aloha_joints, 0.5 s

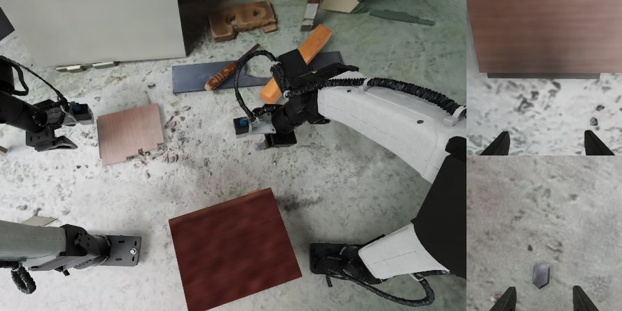R joints 26 109 72 -48 -24 -76, 292 -89 60, -10 40 -91, 97 23 0, 48. L joints 24 102 69 -59 7 97, 285 419 65, 2 -12 -99, -95 -30 2, 65. Camera 94 -28 597, 27 2 -96, 3 -100 -1
[0.427, 1.782, 1.201, -1.023, 0.116, 1.696, 0.69, 0.459, 1.895, 1.258, -0.833, -0.420, -1.319, 0.51]

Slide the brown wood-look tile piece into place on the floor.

[0.427, 1.782, 1.201, -1.023, 0.116, 1.696, 0.69, 0.458, 1.900, 1.264, -0.849, -0.414, -1.317, 0.51]
